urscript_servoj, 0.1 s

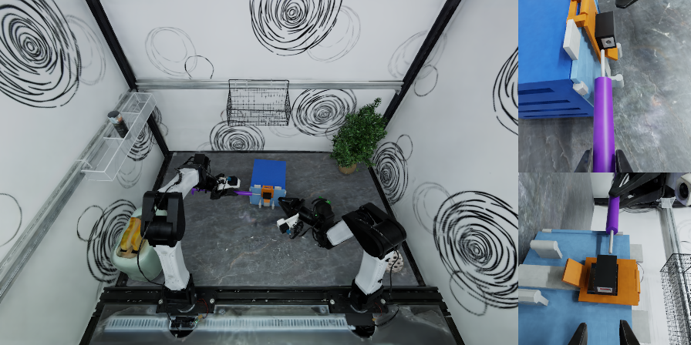R joints 26 108 28 74 -26 -93, 350 -47 117, 61 79 -9, 5 7 100, 26. L joints -3 111 83 -49 49 90, 393 152 125, 10 -74 -66, -97 6 -21, 16. Camera -126 52 888, 64 0 -77, 0 -100 1
servoj([0.4471, 1.8787, 0.4818, 1.2937, -0.4526, -1.6225]) # right
rq_move(185) # right
servoj([-0.0564, 1.9448, 1.4444, -0.8471, 0.8476, 1.5783]) # left
rq_move(212) # left

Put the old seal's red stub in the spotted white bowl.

servoj([0.4565, 1.9014, 0.5161, 1.2817, -0.4412, -1.6190]) # right
servoj([-0.0665, 1.9515, 1.4473, -0.8498, 0.8462, 1.5770]) # left
rq_move(255) # left
